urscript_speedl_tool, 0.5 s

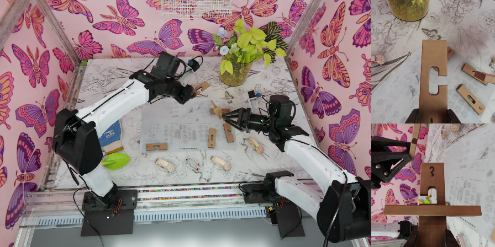R 155 648 383, -88 31 35, 38 91 17, 27. L 26 626 481, 60 71 36, 63 -14 -77, 27. Camera 825, 1 88 48, 100 -1 0

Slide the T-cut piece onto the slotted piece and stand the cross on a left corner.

speedl(in_tool([0.000, 0.000, 0.000, 0.00, 0.00, 0.00]), a=5) # right
rq_move(214) # right
speedl(in_tool([0.008, 0.108, -0.021, -0.27, 0.09, 0.05]), a=5) # left
rq_move(213) # left
